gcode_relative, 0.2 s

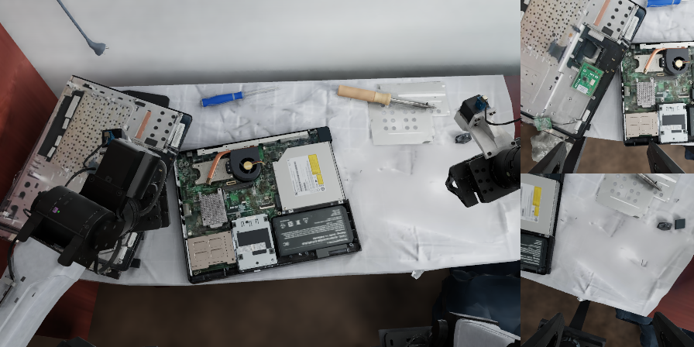R 258 -345 221, 27 11 -96, 34 -94 -1, 82. L 248 200 217, 41 1 -91, 5 -100 1, 74. Camera -5 19 969, 36 -2 -93, -7 -100 0

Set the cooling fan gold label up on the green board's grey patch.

T1 G91 G1 X0.0 Y0.0 Z0.0 A0.0 B0.0 C0.0 S82.1
T2 G91 G1 X-0.1 Y0.2 Z-0.6 A0.1 B-0.1 C-0.1 S74.2
